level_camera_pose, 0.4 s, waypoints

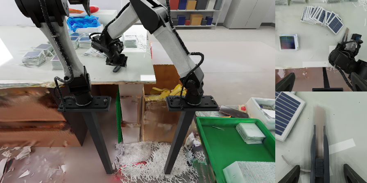R -113 410 751, 18 80 58, 96 -1 -28, 75. L -269 114 688, 2 89 45, 100 -2 -1, 94. Camera 1205, 0 64 77, 100 0 0
R472603438518580558596499472075 L433529422502589545600498499094

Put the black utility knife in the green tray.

R472604438518580558596499472065
